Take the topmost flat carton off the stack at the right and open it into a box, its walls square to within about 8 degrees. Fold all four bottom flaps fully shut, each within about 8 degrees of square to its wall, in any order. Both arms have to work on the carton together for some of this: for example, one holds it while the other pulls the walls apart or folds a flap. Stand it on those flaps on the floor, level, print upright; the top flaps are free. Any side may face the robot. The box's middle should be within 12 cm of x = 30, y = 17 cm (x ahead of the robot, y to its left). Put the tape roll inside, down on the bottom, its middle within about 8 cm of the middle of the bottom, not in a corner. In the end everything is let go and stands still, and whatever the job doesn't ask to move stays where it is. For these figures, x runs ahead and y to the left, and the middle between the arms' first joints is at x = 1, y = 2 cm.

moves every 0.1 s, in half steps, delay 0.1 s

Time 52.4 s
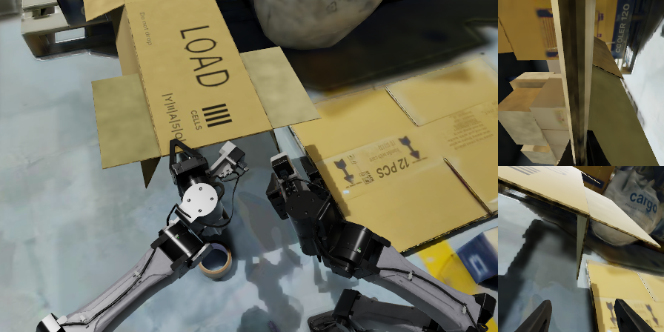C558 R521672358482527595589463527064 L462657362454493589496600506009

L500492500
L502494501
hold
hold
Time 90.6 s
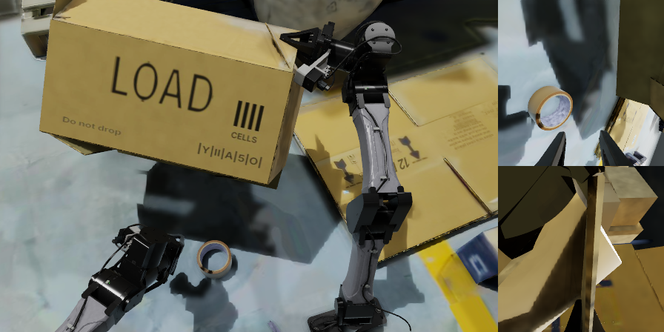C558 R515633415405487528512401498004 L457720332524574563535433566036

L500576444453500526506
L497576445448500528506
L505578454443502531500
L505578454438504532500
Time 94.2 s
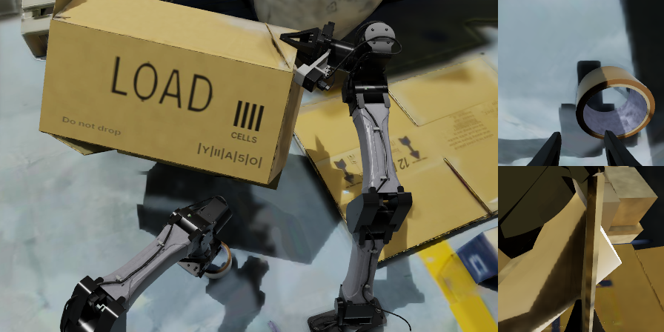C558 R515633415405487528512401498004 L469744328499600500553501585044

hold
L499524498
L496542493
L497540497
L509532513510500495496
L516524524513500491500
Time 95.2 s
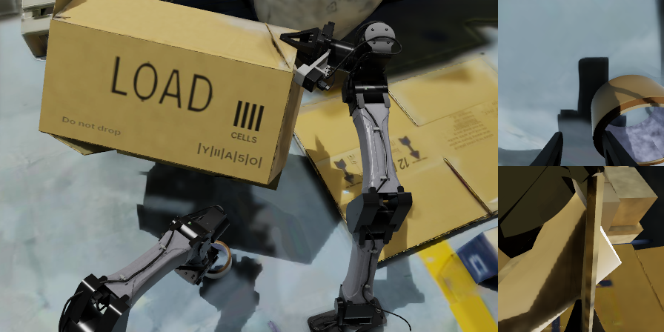C558 R515633415405487528512401498004 L466751324496600496553505584039

L510542515507498496500
L511548514
L508554515
L508556515
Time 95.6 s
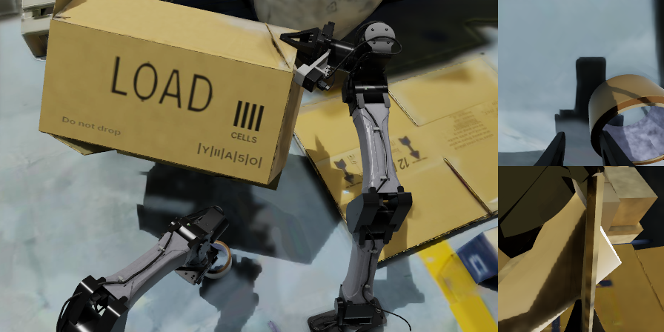C558 R515633415405487528512401498004 L467752325498600498553503584035

L510554515502500499465
L512554516504500499465
L503552503498498501487
L497552491492500506500
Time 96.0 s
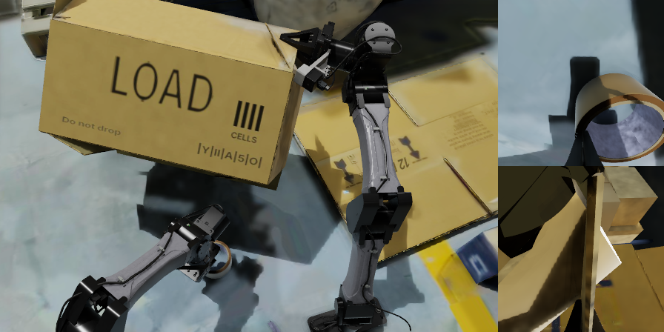C558 R515633415405487528512401498004 L469752328501600503554496584000

L495550490492500506500
L494550492494498507500
L494550492492498506500
L494550492492498506500
L494550492492498506500
L494550492492498506500
L494550492492498506500
L494550492492498506500
L494550492492498506500
L494550492492498506500
L494534492492498506514
L494520492492498506508
L496520493494498505539
L500520500497498503532
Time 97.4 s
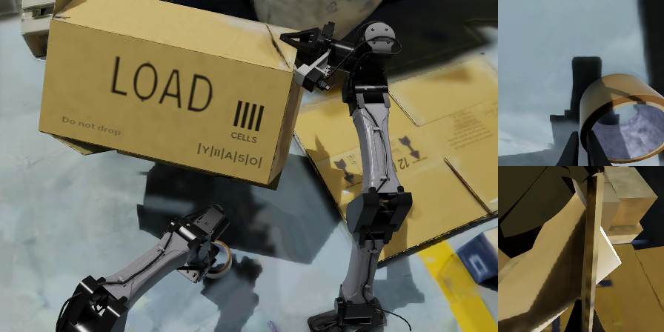C558 R515633415405487528512401498004 L468752326499600501554500584016

L505522506499500502519
L515522521505500497500
L515522521507498498500
L514522523507498496500
L514522523506498495500
L512522522507498498500
L515522521507500498500
L515522521507500496500
L514522523506498495500
L514522523507498498500
L515522521507500496500
L515522521507500496500
L515522521505498497500
L515496521505500497500
L515470521507500496500
L516472524507498496500
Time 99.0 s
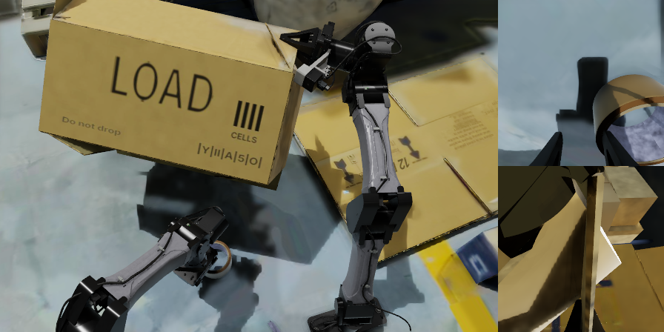C558 R515633415405487528512401498004 L466751324497600497553504584041

L515474521507500496500
L509478513505498497500
L505484510
L505484510
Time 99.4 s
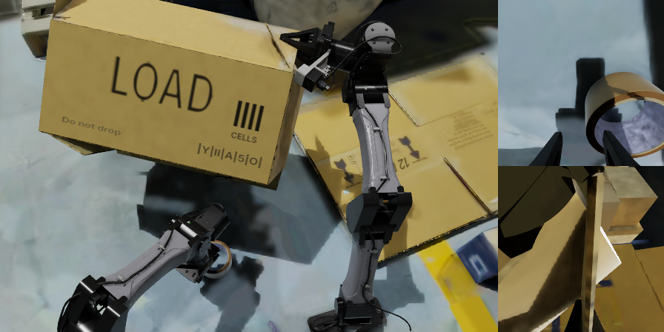C558 R515633415405487528512401498004 L467750326498600498553502584041

L507484511
L506488508
L503492505
L499498502
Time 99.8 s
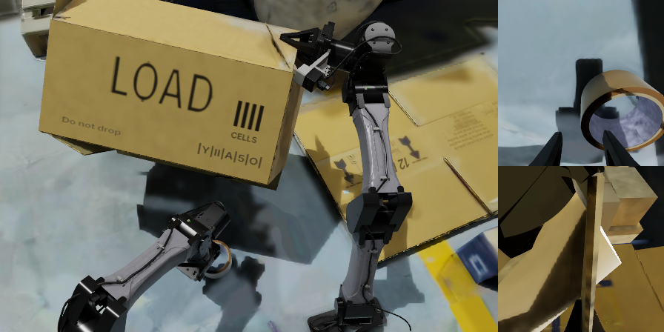C558 R515633415405487528512401498004 L468748327499600500554501584041

hold
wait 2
L499514502
L499528502
L501538502
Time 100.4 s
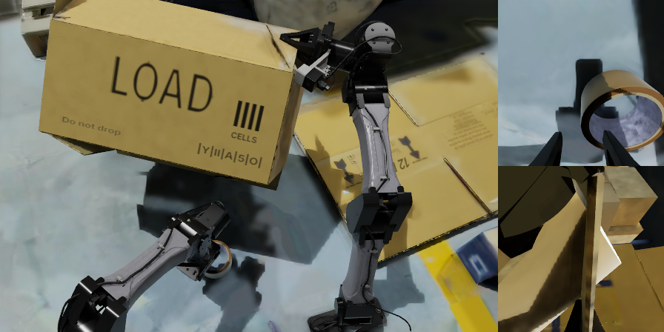C558 R515633415405487528512401498004 L468748327499600499553501585041

L501546502
L503546503
L505534506
L504528507505502497500
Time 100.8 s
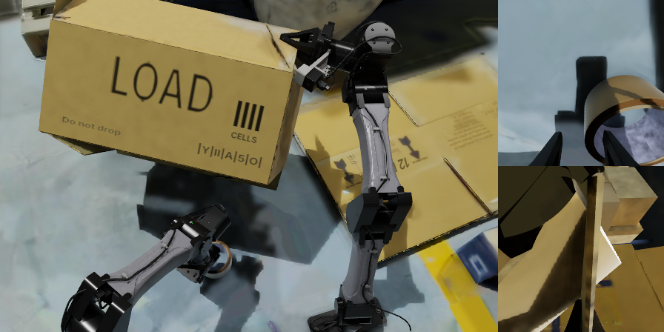C558 R515633415405487528512401498004 L468753326497600498553503585041

L503528509505500497500
L502532507
L503536505
L503534505
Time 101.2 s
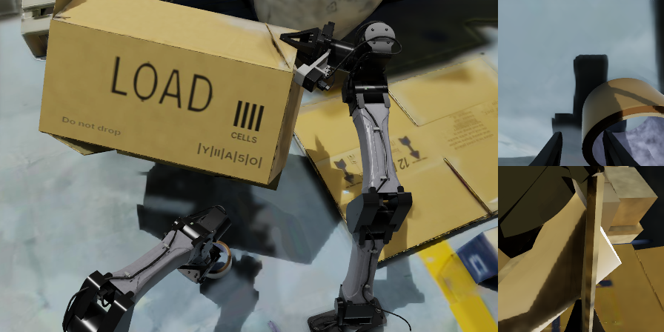C558 R515633415405487528512401498004 L468755326498600498553503585041

L503528505
L503520505
L503516505
L501516504
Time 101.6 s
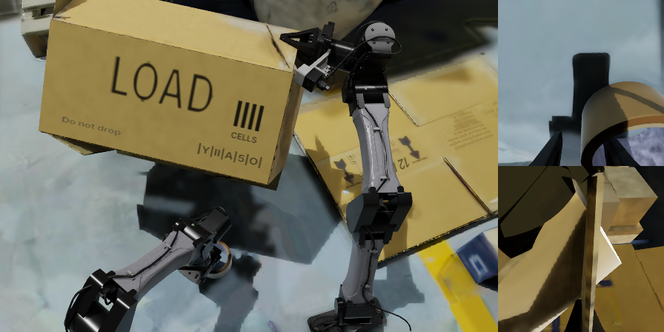C558 R515633415405487528512401498004 L468757327498600498553503585041

L501516502
L501516502
L501512502
L503506505
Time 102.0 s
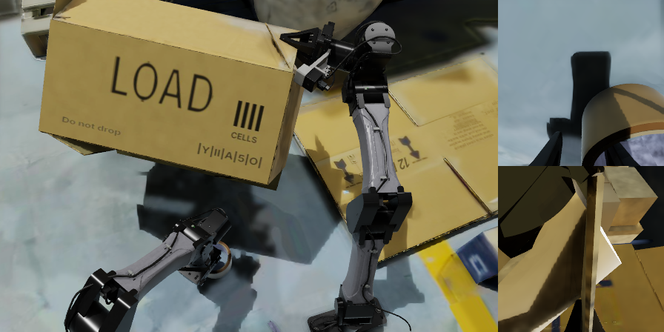C558 R515633415405487528512401498004 L468758327498600499553502585041

L501504504
hold
hold
hold
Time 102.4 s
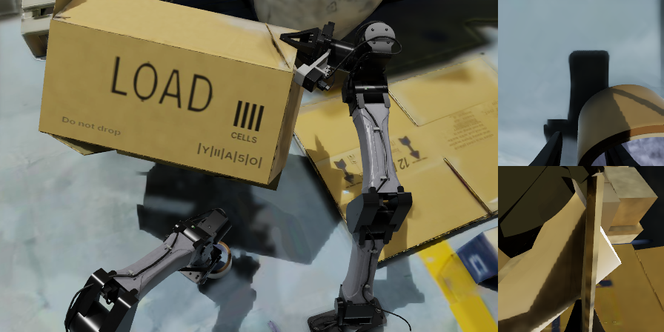C558 R515633415405487528512401498004 L468759327499600500553500585041

L499500498500502500460
L499500498500502500460
L499498498500502500481
L499498498500500500488
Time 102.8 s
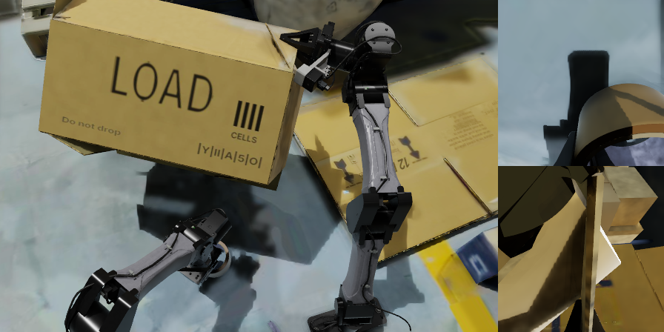C558 R515633415405487528512401498004 L468759327499600500553500585013

L499498498500502500488
L499498498500502500488
L490470491
L482444482
L474416474
L470392468
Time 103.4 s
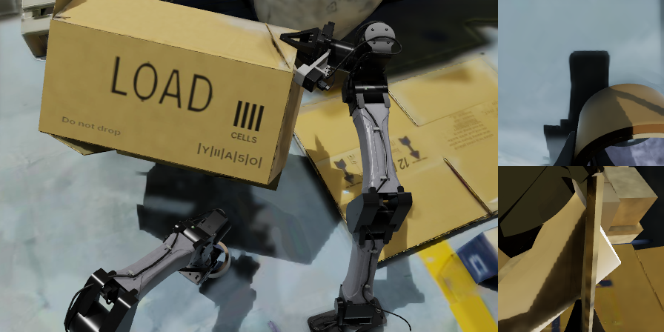C558 R515633415405487528512401498004 L468758326498600500553501585013

L474382474508514494490
L480384482515526490490
L483390487522536488490
L483394487525540486490
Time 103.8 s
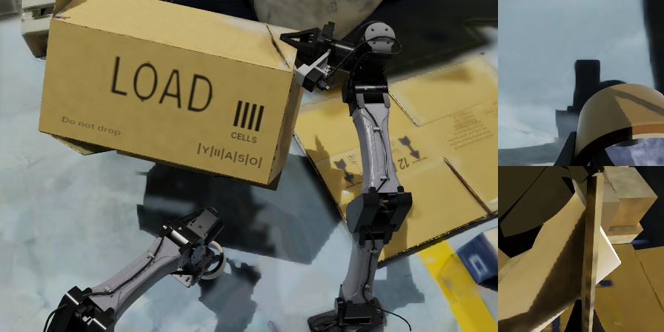C558 R515633415405487528512401498004 L465745323501600503558497581013

L480402482526542489490
L477410481528542491490
L477414479529544492490
L477414479529544492490
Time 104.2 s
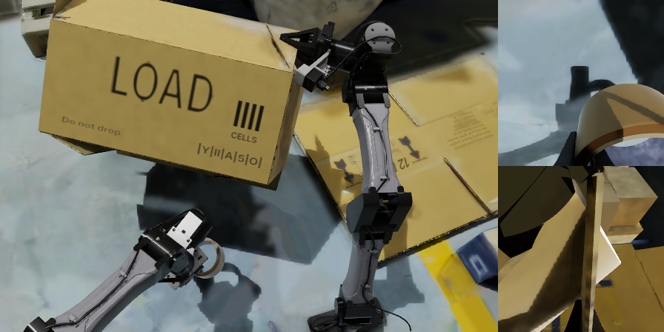C558 R515633415405487528512401498004 L464732320509598515572483568013

L479414479531544493490
L479414479533544493490
L477418479535542496490
L475420478537542496490
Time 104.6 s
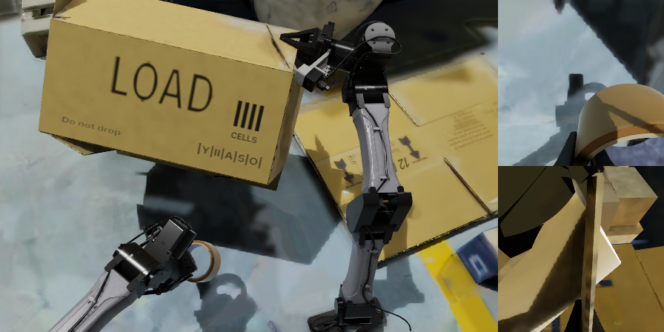C558 R515633415405487528512401498004 L461721316517595527584472546013

L476424476538540497490
L476426476538540497490
L484440485530530496490
L493456496522520496490
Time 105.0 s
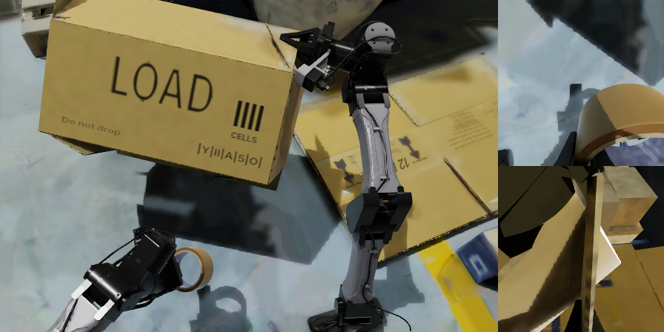C558 R515633415405487528512401498004 L457712311523590537590466526013

L497472503513512498490
L499478504511506497490
L498476506510504495490
L498476506510502495490
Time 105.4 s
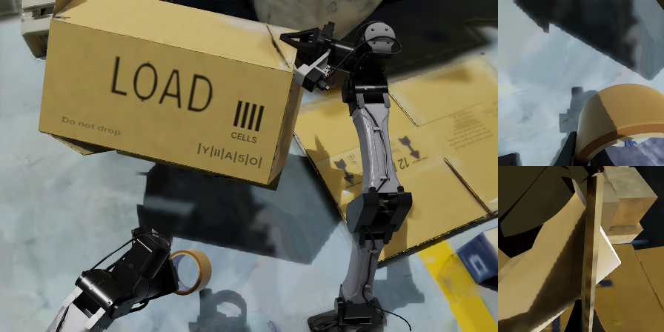C558 R515633415405487528512401498004 L457712311523590537592467522013

L501476504510502495490
L503478505508502494490
L505484506506500495490
L505488506506500495490
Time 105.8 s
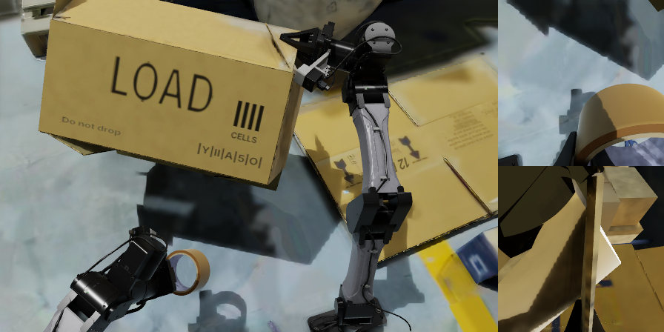C558 R515633415405487528512401498004 L456710310524589539592466520013

L507490506
L507490506
L507492506
L507494506
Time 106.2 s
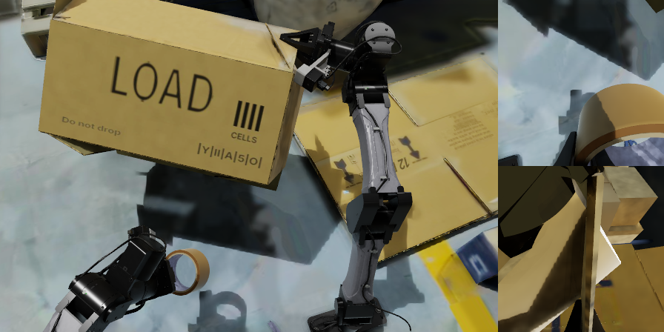C558 R515633415405487528512401498004 L456710310525588540592465520013

L505494506
L503496503
L502496501
L502498501
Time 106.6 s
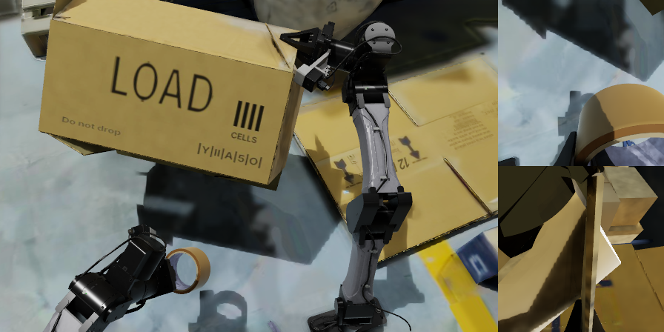C558 R515633415405487528512401498004 L456709311526587541591464520013

hold
R495500494 L493472510508502500490
R490500491500498500497 L484444520517506499490
R489500488501496498497 L478426525523508499490
R485498481 L473420521527510502490
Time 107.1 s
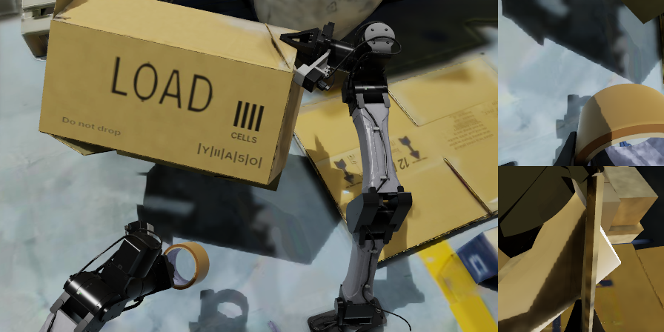C558 R515634415405488528512401498004 L455702315528583548590461517013

R477496472501494498497 L471424512525512505490
R474498467501494498497 L470432510522512509490
R469492457503492497497 L465432506522512511490
R467484449505492497497 L462434501523510513490
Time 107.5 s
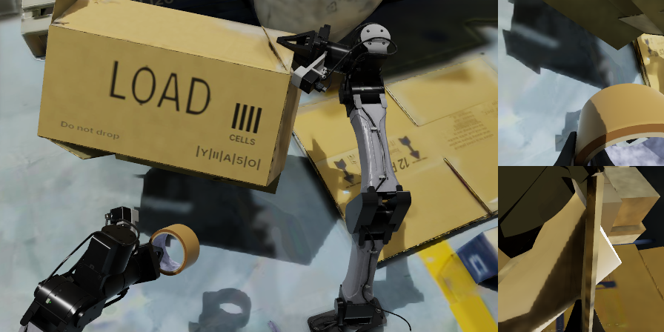C558 R513636415404489526512401501004 L451690318530575559590458508013

R468478445507492498497 L463438497521510514490
R467480442505492497497 L461436492523510515490
R465484444505492497497 L457432491522508517490
R465488448503492497497 L459438490522508517490
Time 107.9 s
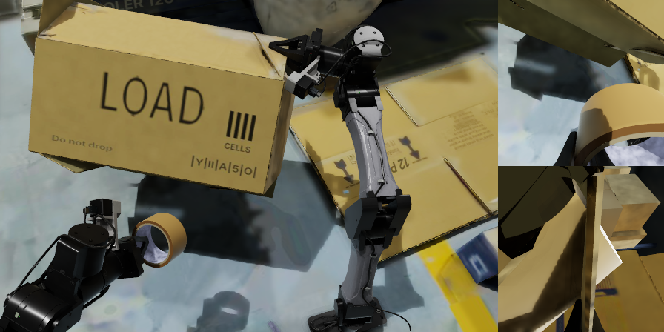C558 R508635409403489522511401501004 L445676319529565570592462498013

R463492447503492497497 L460436486522508519490
R463492447503492497497 L459438484523506519490
R465494448503494497497 L459442484522506519490
R466490446505494497497 L458442479523504521490
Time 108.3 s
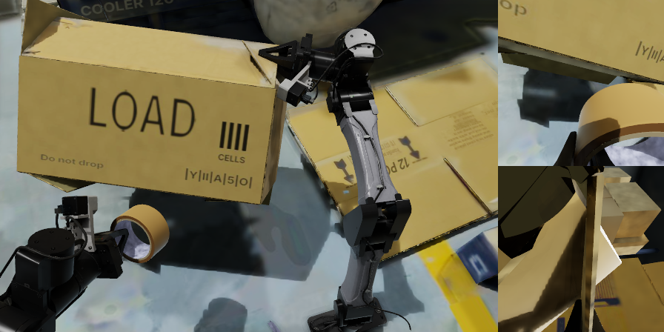C558 R503635404402490518510401501004 L440664318526556578594467492013

R464490446505494497497 L459438475523504521490
R467490449505494497497 L464442475523504521490
R465492448505494497497 L463442470522502523490
R465494448503494497497 L464444466522500525490
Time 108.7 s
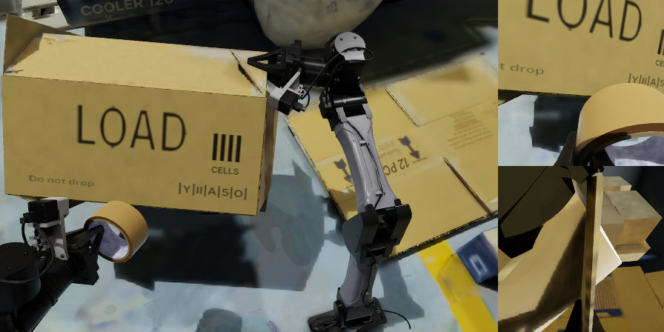C558 R497635397401492513509400501004 L432651313521544587597478488013

R467494451503494497497 L465446469520500525490
R465494448503494497497 L460448467521496527490
R465494448505494497497 L459448463521494527490
R469494449505494497497 L465454463519496527490
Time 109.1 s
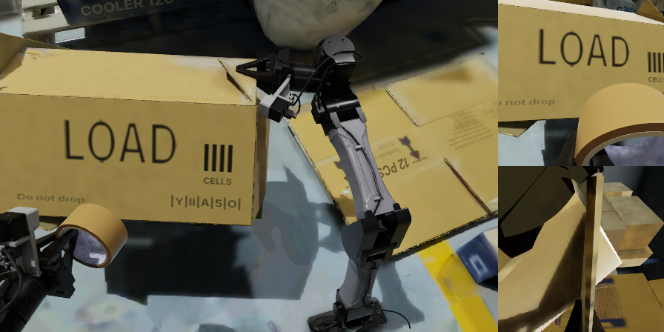C558 R492635392401493510507400502004 L427641308517533593598489486013

R466494444505492497497 L475474478511496520490
R464494439505490497497 L487496494502498513490
R474492448507492498497 L499510504495502509490
R474490446507490498497 L500518513492500506490
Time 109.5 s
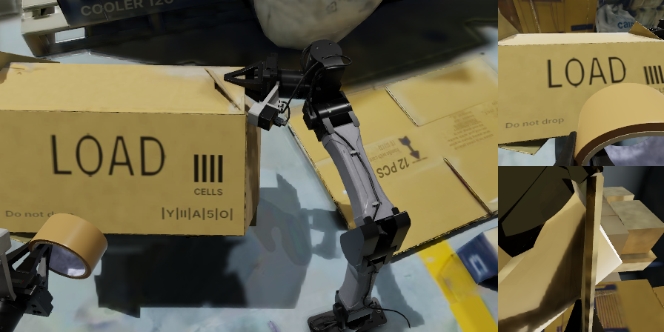C558 R486635387400494507506400503004 L423634301513524596599498488013

R478490448507492498497 L500516513493500504490
R481490453506492500497 L502516513493500504490
R481486451508492500497 L503514511493500502490
R487486452508492500497 L503512511493500502490
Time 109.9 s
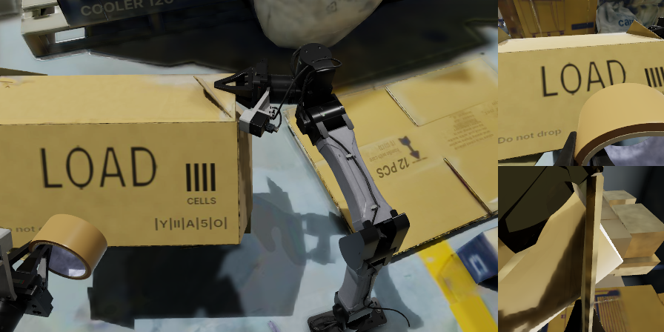C558 R482636383400496504505400505004 L423635301512525596599499488013

R488486455510492501497 L502510509
R490486455510492501497 L501504504
R490484455510490501497
R490484455510490501497 L499496496
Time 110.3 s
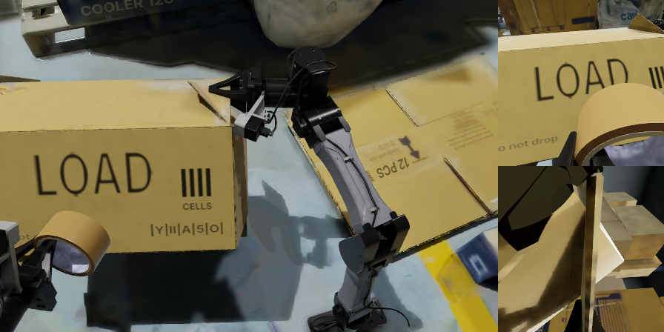C558 R479636380400496503504400505004 L423636303511528595599500488013

R490484455510490501497 L501496496
R494482457510490501497 L501496496
R499480460512492503497 L499496496
R504478464512492503497 L497496497
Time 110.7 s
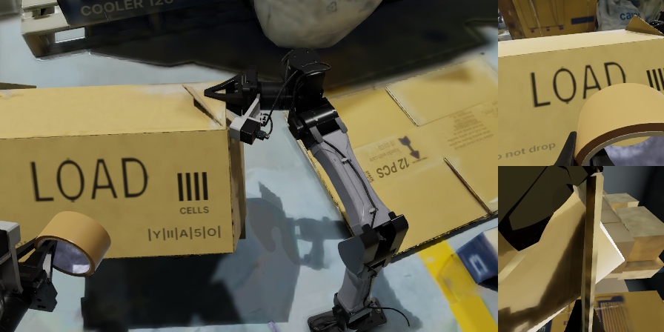C558 R477637379400497502503400506004 L424636303512528595599500488013

R504476466512492503497 L499498498
R504474466513492504497
R504474466513490504497
R504476466512492503497
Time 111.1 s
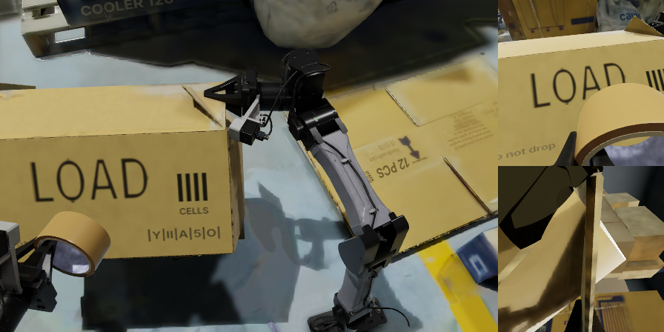C558 R477637378400497503503400505004 L424636303512528595599500488013

R504480472510492503497
R502488480506494502497
R500496492504494501497
hold
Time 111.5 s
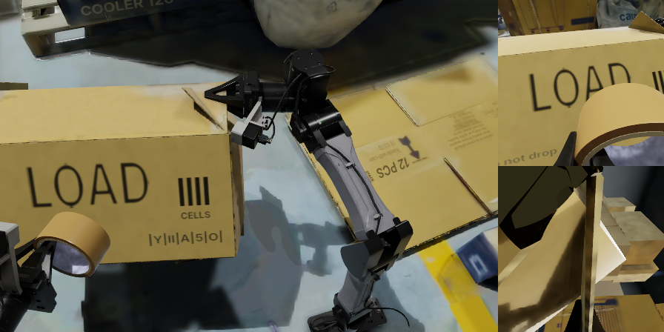C558 R478634375400496501504400501004 L424636303512528595599500488013

R498502501
R497502503
R498502506
R498502508
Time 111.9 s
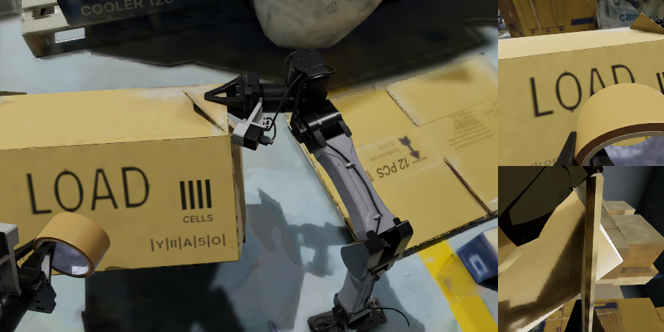C558 R478634374400496499504400501004 L424636303512527595599500488013

R498502508
R498502508
R498502508
R498504508
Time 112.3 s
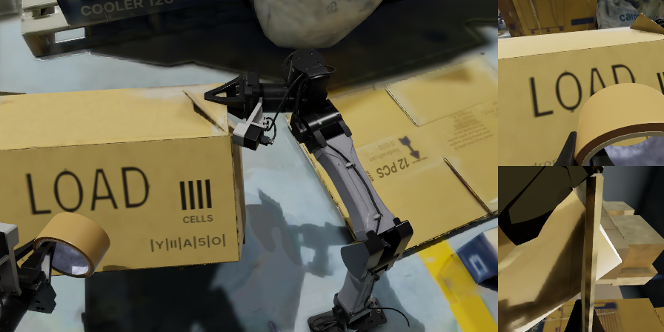C558 R478634374400496499504400500004 L424636303512527595599500488013

R498504508
R498506506
R498506506
R498506506
R498506506
R498506506
R499504504
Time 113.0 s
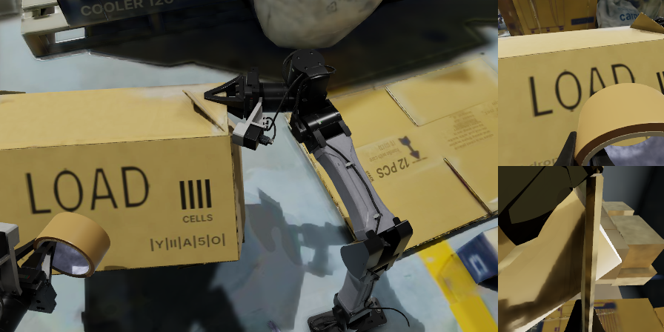C558 R478634374400496499504400500004 L424636303512528595599500488013

hold
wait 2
R500518508499500498497
R497538516499498496497
R497552532500498494497
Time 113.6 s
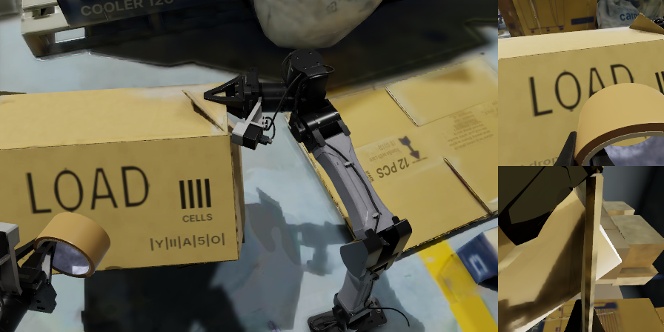C558 R478634374400496498504400500004 L424636303512528595599500488013

R492566548498498493497
R493574560497498495497
R497572568
R499570566
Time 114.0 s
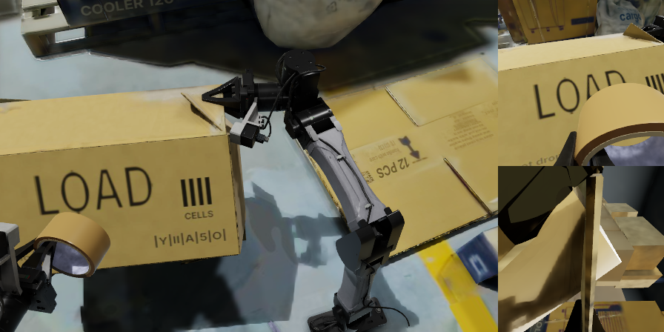C558 R476642380400498497502400500004 L424636303512528595599500488013

R500568563
R499572558
R500580556
R498592556494498498497
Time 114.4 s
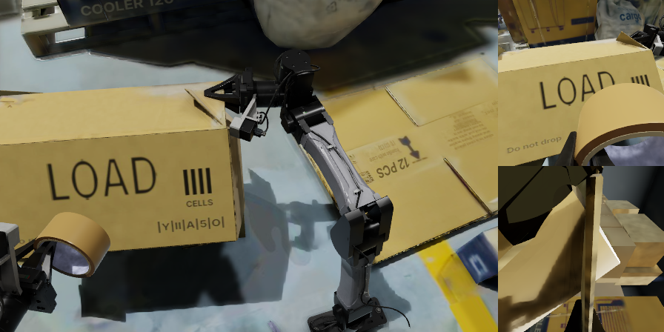C558 R475650390400497498503400498004 L424636303512528595599500488013

R496600555492498498497
R497576537492498498497
R500568527492498498497
R503556518494496498497
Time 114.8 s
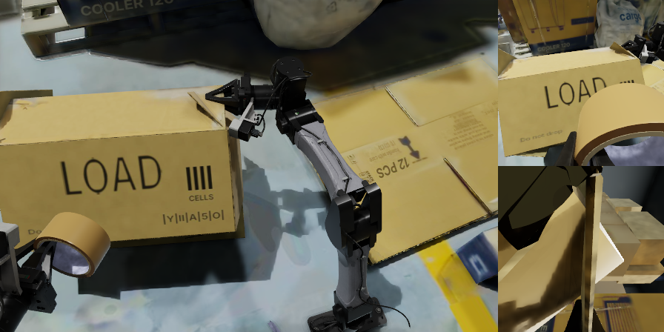C558 R474662398400497498503400498004 L424636303512528595599500488013

R504552514494496498497
R504558516492498498497
R504560514490498497497
R504558514488498497497
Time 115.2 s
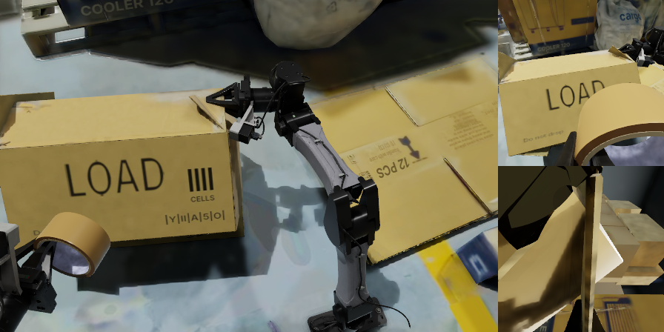C558 R474667400400496497504400496004 L424636303512528595599500488013

R503550511488498497497
R504540507488498497497
R505540506488500497497
R505542504487500496497
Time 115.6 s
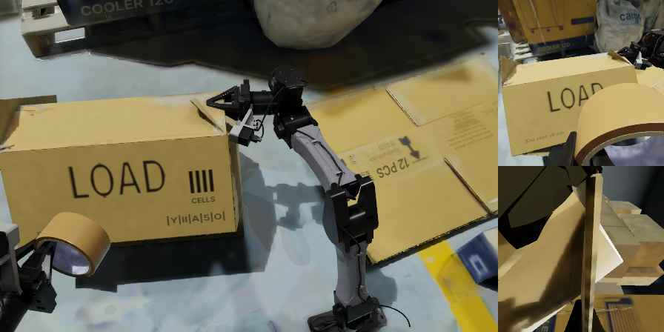C558 R474670400400496497504400495004 L424636303512528595599500488013

R507546506487500496497
R507546506487500496497
R507538506487500496497
R507534506487500496497
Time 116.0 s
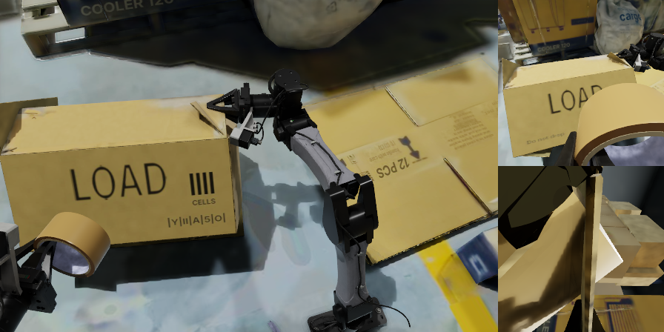C558 R474672400400496497505400495004 L424636303512528595599500488013

R505530506487500496497
R505532506485500495497
R505532506485500495497
R506532508485500495497
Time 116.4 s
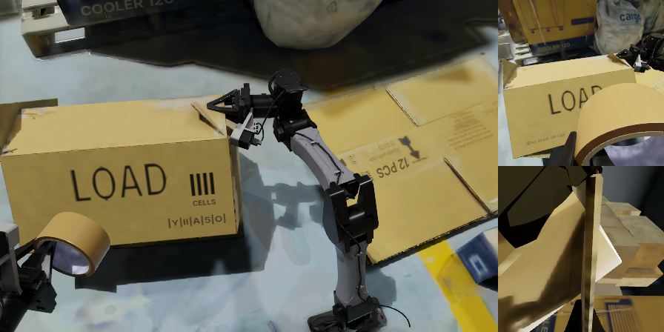C558 R474672400400495496505400494004 L424636303512528595599500488013

R505528506487500496497
R503522505488500497497
R500514500492500498497
R500510500
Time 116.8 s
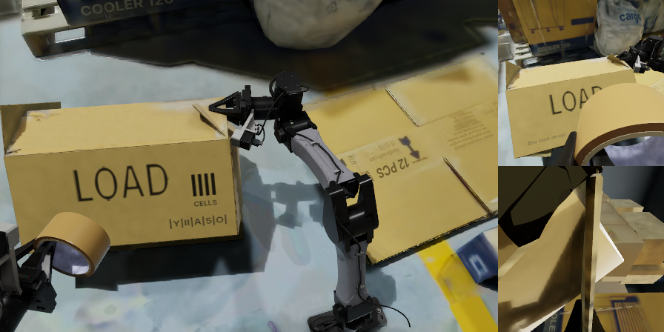C558 R475675401400496497504400499004 L424636303512528595599500488013

R500508500
R500506500
R500506500
R498504499
R498504499
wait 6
R506504473
